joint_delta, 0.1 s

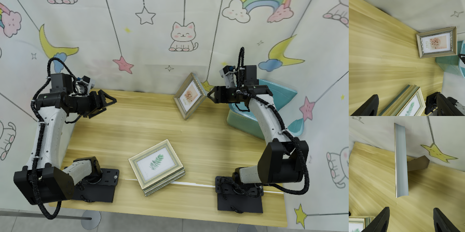R joints 7 81 65 -41 -30 2, 340 -184 196, 41 55 -73, 33 -83 -44, 57. L joints 12 62 59 -63 42 -16, 243 247 230, 44 -59 -68, 13 -71 69, 72. Camera -162 -40 955, 46 3 -89, 7 -100 1

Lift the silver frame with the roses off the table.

R505502497535476510499 L476450410615595395499
